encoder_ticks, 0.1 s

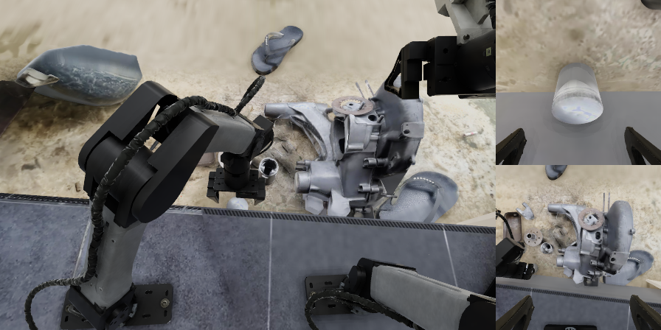R joints -12 77 97 -84 -7 -11, 273 -270 471, 46 2 -89, 1 -100 -1, 93. L joints -41 128 73 -48 9 -34, 225 1 97, -27 2 -96, -10 -99 1, 93. Camera 18 2 776, 41 -5 -91, -5 -100 3
1909,2921,3152,1094,1974,1922,93,1583,3501,2879,1503,2155,1662,93

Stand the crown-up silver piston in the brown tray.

1909,2921,3152,1094,1974,1922,93,1582,3511,2885,1483,2161,1658,93
